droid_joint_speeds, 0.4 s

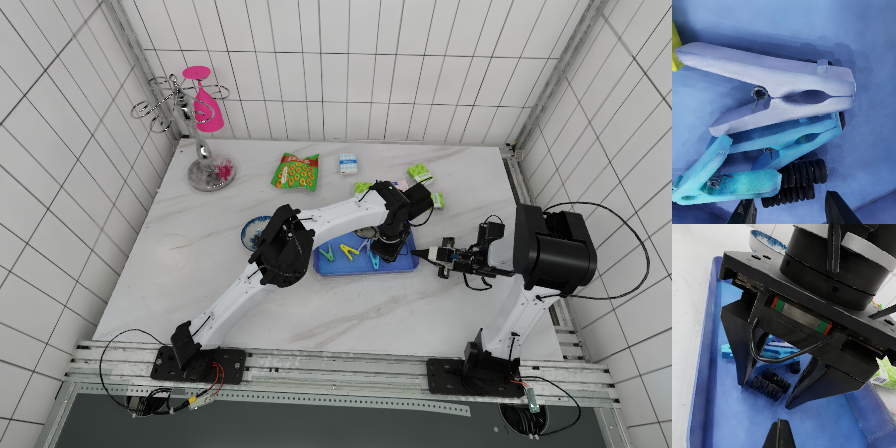R joints -11 107 32 7 -79 -95, 285 -193 52, 26 95 -18, 88 -15 46, 0. L joints -55 147 134 -68 1 -117, 301 -134 24, 7 -14 -99, 87 -47 13, 41. Camera -176 -15 833, 57 3 -82, 5 -100 -1

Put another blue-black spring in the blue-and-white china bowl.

[0.00, 0.00, 0.00, 0.00, 0.00, 0.00, 1.00, 0.00, 0.00, 0.00, 0.00, 0.00, 0.00, 0.57]
